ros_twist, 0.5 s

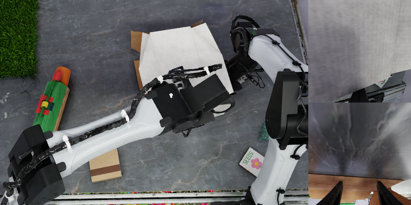R 360 -223 17, -16 42 -89, -92 -39 -2, 59. L 240 -154 134, 25 -37 -89, 17 -89 42, 0. Camera 0 -2 850, 36 -6 -93, -2 -100 5

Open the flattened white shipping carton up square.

right_twist: {linear: {x: 0.001, y: 0.000, z: 0.000}, angular: {x: 0.00, y: 0.00, z: 0.00}}
right_gripper: {position: 0.060}
left_twist: {linear: {x: 0.001, y: -0.001, z: 0.001}, angular: {x: 0.00, y: 0.00, z: 0.00}}
left_gripper: {position: 0.000}
